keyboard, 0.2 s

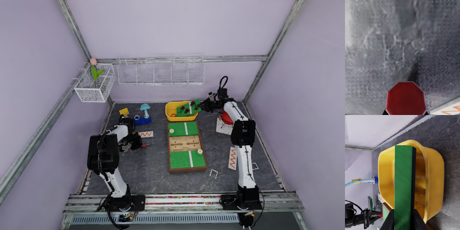R 193 766 712, -80 50 33, 53 85 0, 18. L -213 859 444, 31 95 9, -34 2 94, 20. Camera 877, -1 77 64, 100 1 0

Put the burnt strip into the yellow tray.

R> r1 x18 L> x20
